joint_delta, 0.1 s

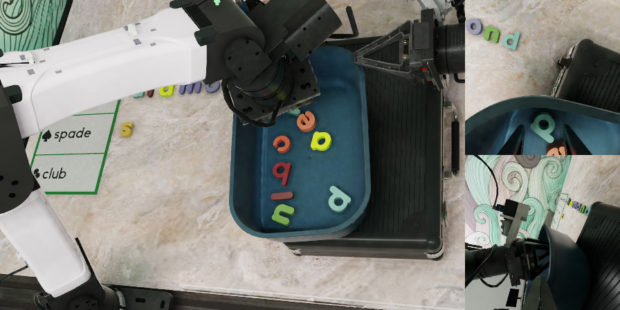R joints 15 115 42 65 -75 68, 320 -48 132, -1 100 -4, 24 -3 -97, 0. L joints -48 107 80 -55 -20 -70, 292 63 91, 33 13 -94, 39 -92 1, 39. Camera -121 -205 779, 40 40 -83, 17 -92 -36

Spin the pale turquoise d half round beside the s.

L500508499501506508499
